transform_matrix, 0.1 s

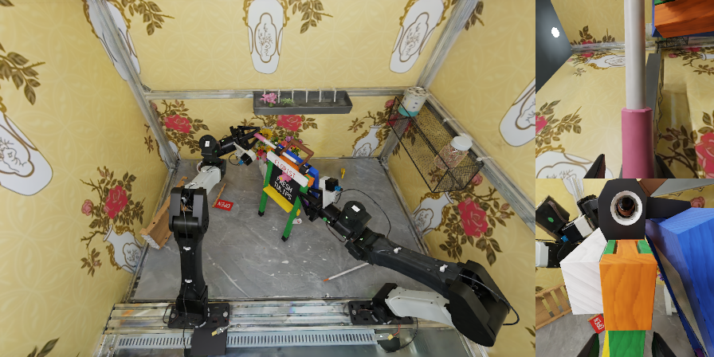R 309 -55 289, 76 64 2, 63 -74 -22, 38. L 527 101 373, 28 -93 24, 17 -20 -97, 36. Camera -140 64 889, 65 0 -76, -1 -100 -1
right matrix: 0.130 0.632 0.764 0.309 -0.180 -0.743 0.645 -0.055 0.975 -0.222 0.017 0.289; gripper: 0.038
left matrix: -0.945 0.171 0.278 0.527 -0.309 -0.197 -0.931 0.101 -0.104 -0.966 0.239 0.373; gripper: 0.036

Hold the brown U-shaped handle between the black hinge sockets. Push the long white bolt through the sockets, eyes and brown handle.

right matrix: 0.132 0.635 0.761 0.309 -0.172 -0.742 0.648 -0.055 0.976 -0.216 0.011 0.288; gripper: 0.039
left matrix: -0.946 0.168 0.278 0.526 -0.309 -0.196 -0.931 0.104 -0.102 -0.966 0.238 0.371
